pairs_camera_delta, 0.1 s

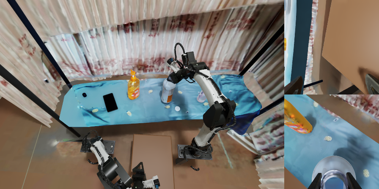R 184 -108 902, -46 11 88, 72 -53 44, 36. L 3 459 839, 23 -39 89, 18 92 35, 93. Camera 1385, 2 -55 -83

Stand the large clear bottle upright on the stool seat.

R: position x=-16 y=-4 z=-56 rotation rx=+4.4 ry=-7.5 rz=-6.0 grip=-36 | L: position x=-5 y=-23 z=+2 rotation rx=-8.0 ry=+1.7 rz=-11.6 grip=+1
